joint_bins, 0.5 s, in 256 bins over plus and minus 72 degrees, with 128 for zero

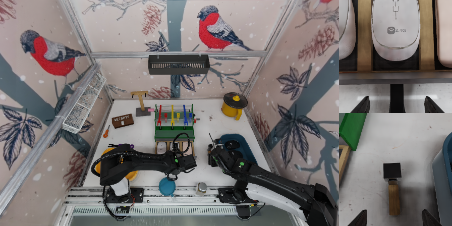R joints 48 44 20 -30 29 33, 197 -205 67, 69 6 -72, 9 -100 0, 66. L joints -74 95 54 -39 -27 -69, 159 30 40, 47 -3 -88, -4 -100 1, 66. Camera -150 55 848, 66 1 -75, 0 -100 -1

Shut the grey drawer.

128 128 128 128 128 128 177 142 134 126 154 115 148 135
